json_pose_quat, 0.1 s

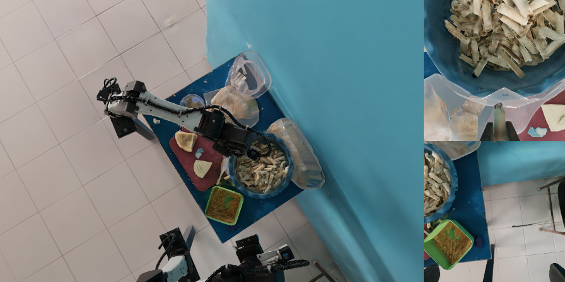R 277 -349 320, 47 2 -88, 1 -100 -1, 94. L 350 -17 174, 25 -25 -93, -82 -57 -7, 10. Camera 223 -100 1366, 5 11 -99, 91 -41 0
{"right": {"position": [0.277, -0.349, 0.320], "rotation": [0.008, -0.971, -0.004, -0.241], "gripper": 0.094}, "left": {"position": [0.350, -0.017, 0.174], "rotation": [0.054, 0.869, -0.460, 0.173], "gripper": 0.010}}

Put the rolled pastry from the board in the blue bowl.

{"left": {"position": [0.373, -0.048, 0.149], "rotation": [0.042, 0.894, -0.413, 0.171], "gripper": 0.009}}
